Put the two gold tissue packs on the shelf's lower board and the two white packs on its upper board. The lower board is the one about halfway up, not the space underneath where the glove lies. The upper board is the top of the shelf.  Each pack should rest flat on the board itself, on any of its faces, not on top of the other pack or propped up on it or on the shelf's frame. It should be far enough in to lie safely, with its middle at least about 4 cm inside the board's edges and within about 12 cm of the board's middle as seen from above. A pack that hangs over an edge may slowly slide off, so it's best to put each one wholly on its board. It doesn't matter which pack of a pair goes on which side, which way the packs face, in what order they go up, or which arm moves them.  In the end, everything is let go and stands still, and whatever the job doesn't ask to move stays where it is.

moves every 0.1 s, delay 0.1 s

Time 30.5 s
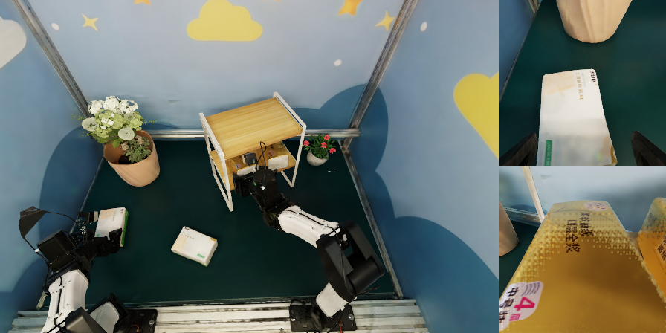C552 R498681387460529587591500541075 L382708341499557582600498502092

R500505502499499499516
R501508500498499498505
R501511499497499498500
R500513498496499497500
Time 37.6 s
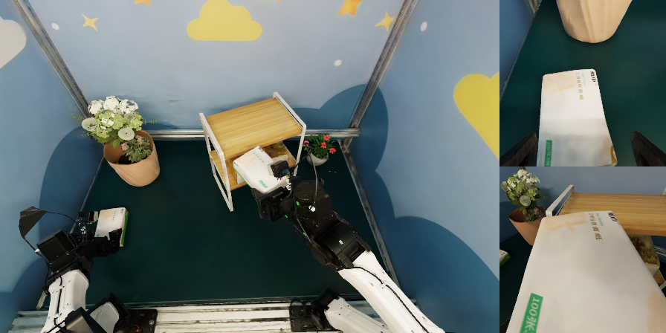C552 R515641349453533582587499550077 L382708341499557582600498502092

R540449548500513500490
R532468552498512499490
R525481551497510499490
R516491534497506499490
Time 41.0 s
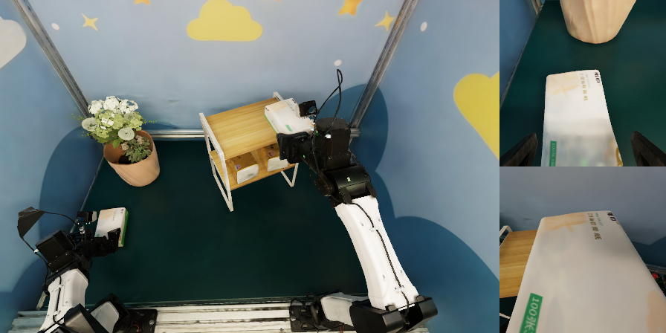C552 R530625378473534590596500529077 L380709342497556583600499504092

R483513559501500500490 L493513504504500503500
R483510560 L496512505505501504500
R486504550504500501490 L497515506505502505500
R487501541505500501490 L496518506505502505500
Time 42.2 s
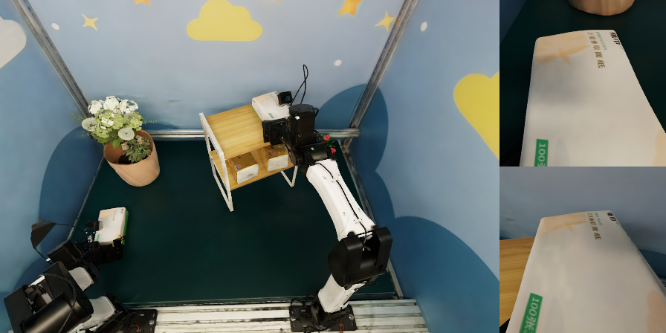C552 R522640406472536589596500530077 L378726341497557582600498505092

R498501503
R498501503
R498501503
R498501503
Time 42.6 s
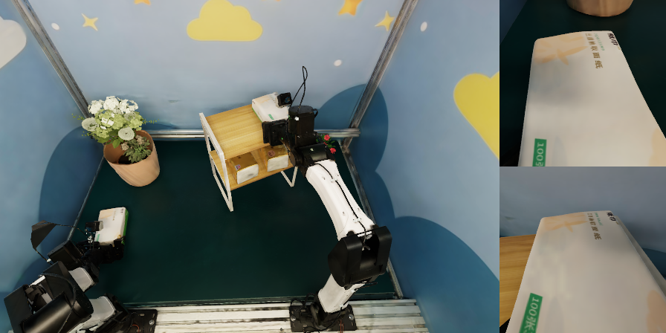C552 R522641406472536589596500530077 L378725341498556583600498504092

R498502503
R499502503
R500503502
R500503502
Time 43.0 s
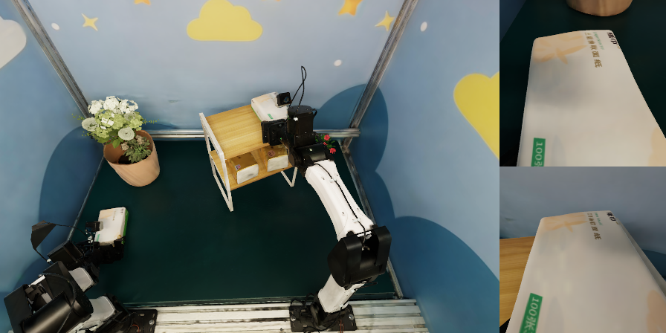C552 R522640406473535590596500529077 L378726341498556582600498504092

R500503501
R500502501
hold
hold
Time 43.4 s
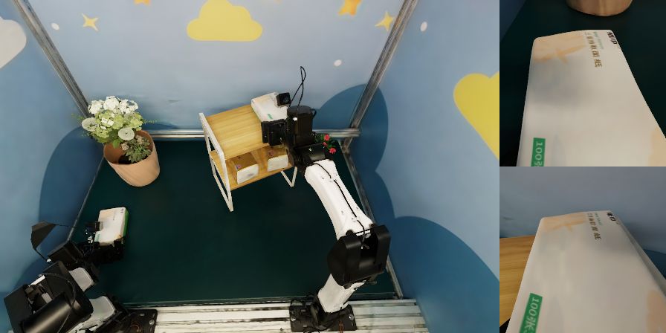C552 R522641407473535590596499529077 L378726341498557582600498504092

hold
R500501501500500500514 L500500500500500500463
R499501502 L500501500500500500463
R500502501500500500514 L500500500499500500473
R500506499 L500500500500500500475
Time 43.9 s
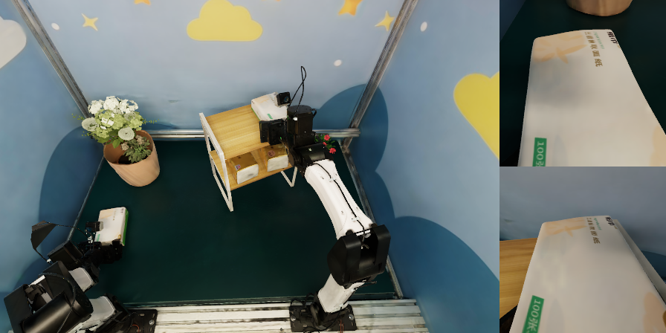C552 R522640407473533590596499529090 L378726341498556583600498504081

R500507498 L505502495495500496475
R501509498497500499500 L511503489492500493475
R502508494495500499500 L502488491491489494490
R503507490493500499500 L491474495492479496490
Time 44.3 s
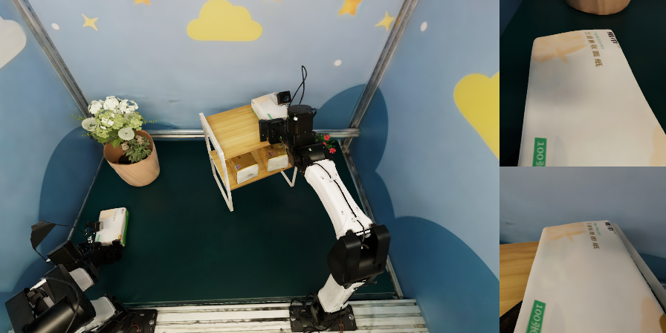C552 R521639408473532591596499529091 L380725339498559581600496505081

R505500484493500498500 L502467506496475500490
R506492478492500498500 L515464515501476503490
R508477470495500499500 L527473516503476502490
R510466463497500499500 L525479513503473501490
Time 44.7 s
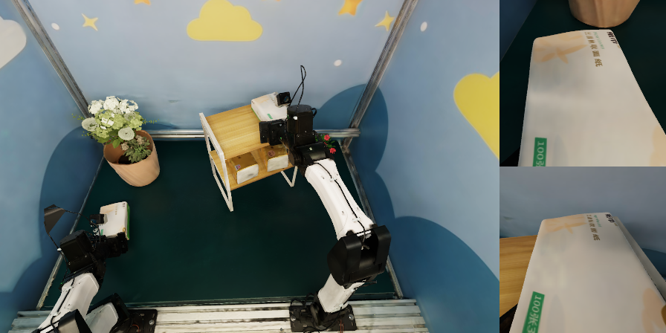C552 R522640406473537589596499529091 L387716343489560579599499515081

R502461451498497500500 L522483511504469500490
R493460443499494500500 L522480511506467500490
R486469447499493500500 L528478513508467500490
R484477455499492500500 L536478514509467500490
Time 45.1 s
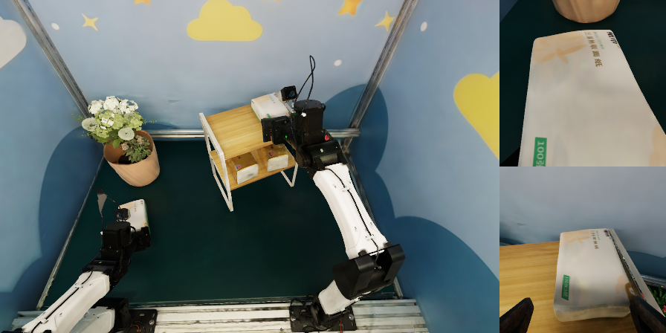C552 R521625393470533589595499532091 L405717346478565573596502528081

R491490471497495499500 L540480513510469501490
R498500483496497499500 L540482512510469502490
R501505488495499499500 L538482509511470503490
R502504489496499499500 L538483508510472504490
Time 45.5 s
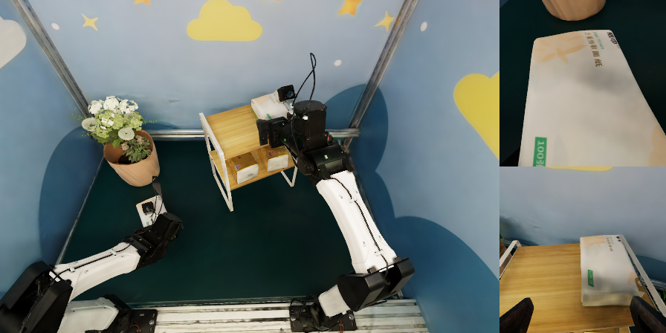C552 R518622388467532589594499535091 L423717350466565568591504542081

R502503489496499499500 L538484508510475505490
R501503489496499499500 L538485509510478505490
R501501490497499499500 L531485509510484505490
R501498492 L524485509509489505490
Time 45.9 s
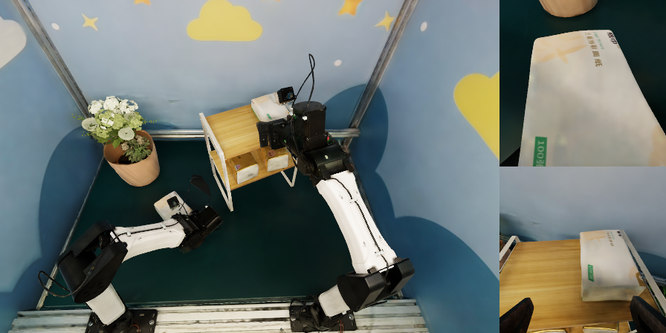C552 R518624388467535588594499535091 L442716356454564562581501558081

R500496495 L507485504508493506490
R500496498 L498485502507495507490
L492486500506497508490
L493486501505498508490
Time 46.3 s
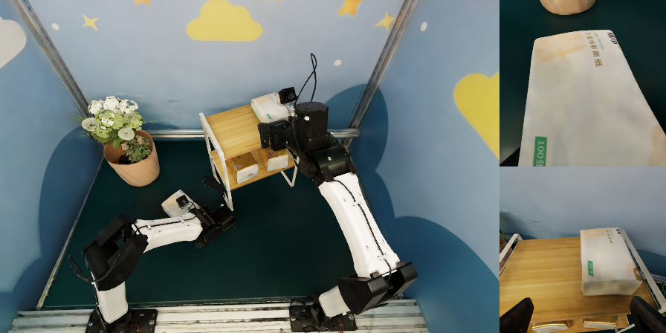C552 R519622386467536588594499535091 L447716357450562560577499564081

R499502501 L495486502505499507490
R499502501 L496486503505499507490
R499502501 L496487502505500506490
R499501501 L496491502504500505490
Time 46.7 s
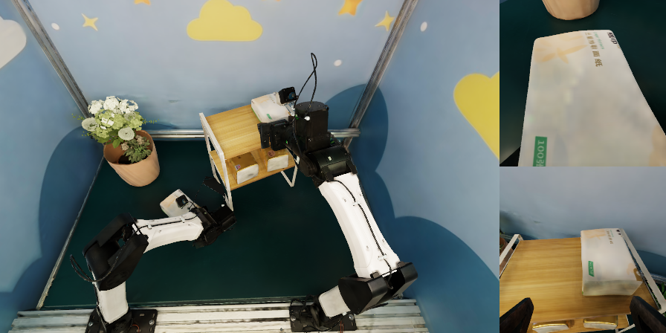C552 R519622386467536587593500536091 L447715357448560561576500565081

L496494501503500504490
R500502501 L497497501
hold
hold
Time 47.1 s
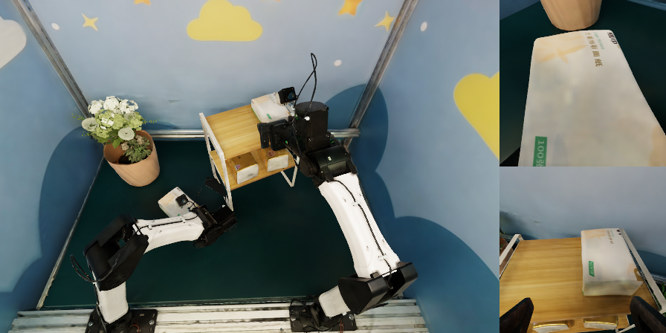C552 R519622386467536587593500536091 L446713357446556563576501565081

hold
R500502501
hold
hold
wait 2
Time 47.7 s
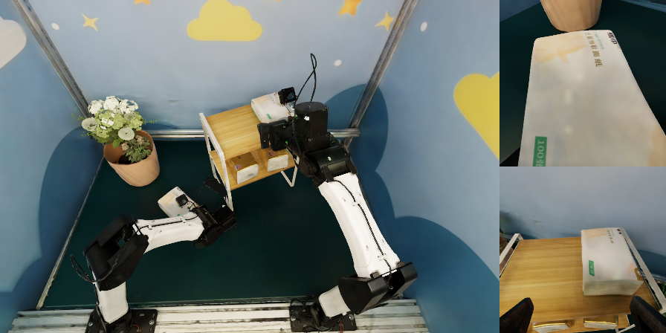C552 R519623386467536587593500536091 L446712358446556563576501565081

hold
hold
hold
hold
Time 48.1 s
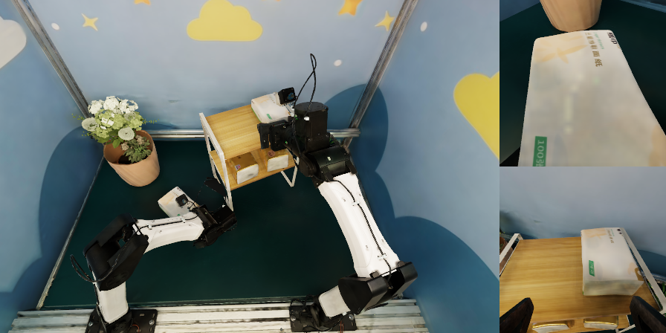C552 R519623386467536587593500536091 L446712358446556563576501565081

hold
L503506501501500498490
L506511504502500496490
L504522502501500497490
L501531500499500499490
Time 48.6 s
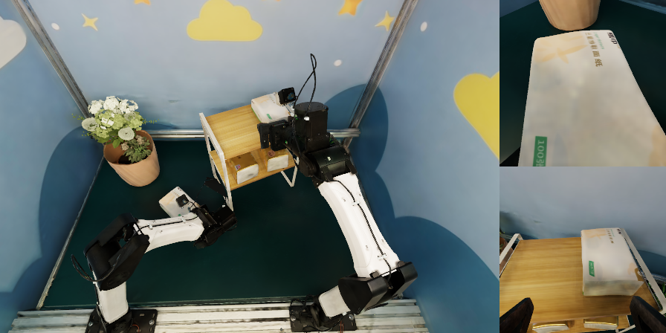C552 R519623386467536587593500536091 L446714358447556564576498565081

L499530498
L499525499499500501490
L500517500
L500513500499500500490
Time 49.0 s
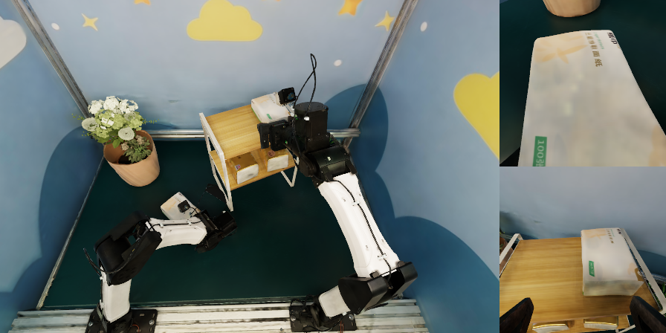C552 R519623386467536587593500536091 L446723358446556563576501565081

L498509500499500500514
L498506501
L498505500499500500510
L499505499
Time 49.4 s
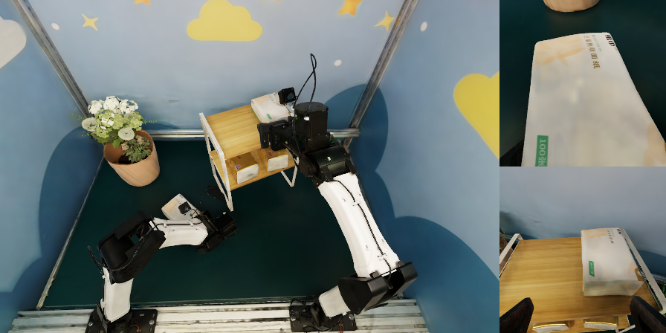C552 R519623386467536587593500536091 L446724358446556563576500565091

L499504498
L499504498
L496499497498500502500
L494494496496500503500
L494486496496500503500
L495477496497500503500
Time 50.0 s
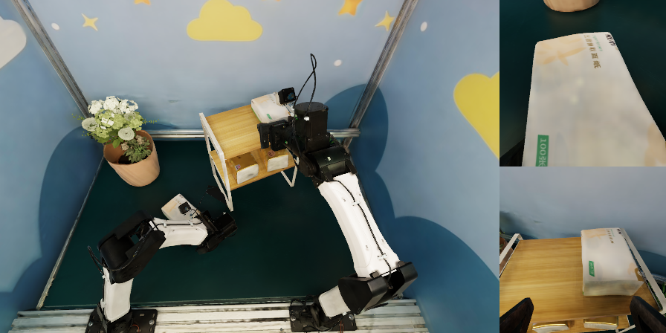C552 R519623386467536587593500536091 L445725357446556563576501565091

R497500499502501501500 L496466497498500502500
R494500497505502502500 L497457498498500501500
R481513484505501502500 L499449501498502500500
R473521474505500503500 L501445503498505500500
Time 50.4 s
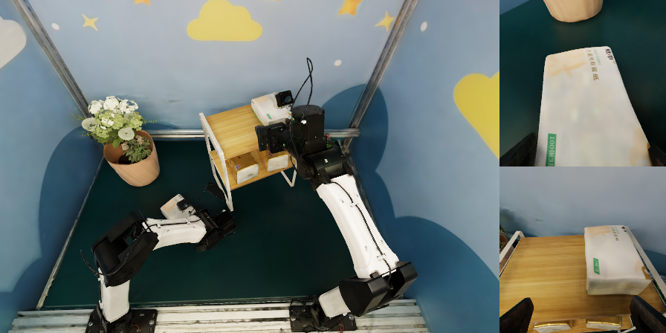C552 R515627384466536587593499537091 L445715357445556562576504564091

R463531465505499504500 L486441499497510501500
R460535464505499505500 L471439494496515501500
R457540467506500505500 L452441485494518502500
R456541471506500506500 L443446482493520501500
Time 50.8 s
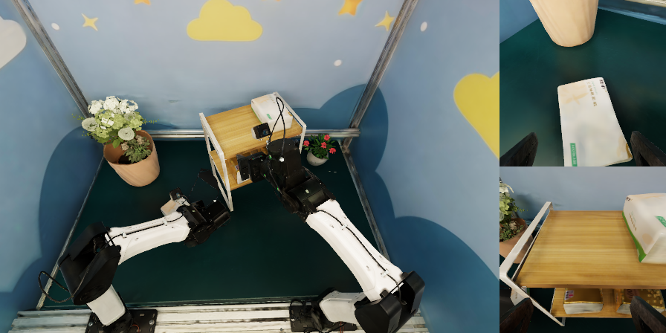C552 R502642370459537583589499545092 L440699356451556567582504557091

R455541476506500507500 L445455481493522501500
R453540479506500508500 L449462481493525501500
R450539483506499508500 L454467484496522500500
R445544486505498508500 L458468486500518498500
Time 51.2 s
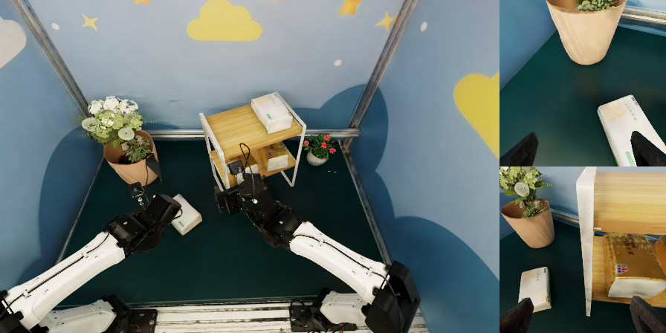C552 R485661358451535580585499552092 L418682348461558572589504546091

R443551494504497506500 L472476492501513498500
R442553500503496506500 L483482496502509498500
R442554508503496505500 L498492501501508498500
R443556512503496505500 L505495503501507498500
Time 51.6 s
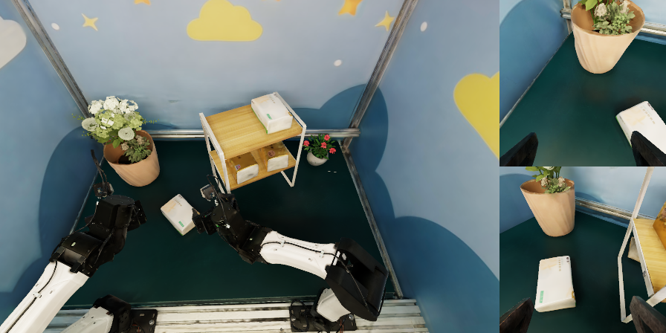C552 R464686353444536575580499560092 L404674343465557575591502541091

R450551514503496504500 L507497504501506497500
R453542515503496504500 L507497505502505497500
R463521513503497505500 L506496505502504497500
R471509509503498504500 L505496504503504497500
